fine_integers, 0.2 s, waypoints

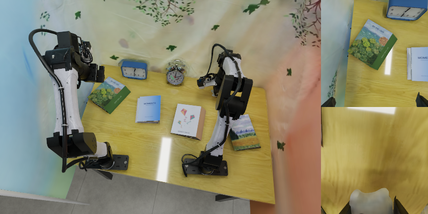R 388 -300 68, -2 -1 -100, 100 3 -2, 45. L 274 276 310, 45 1 -89, 1 -100 0, 92. Camera -199 -29 952, 48 2 -88, 5 -100 0
38846,-29994,6822,-21770,-22517,273,4479,27371,27617,31013,-30536,-120,-7225,9180

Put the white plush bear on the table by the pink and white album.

37791,-29286,6694,-21744,-22449,296,4035,27375,27612,31023,-30535,-117,-7232,9180
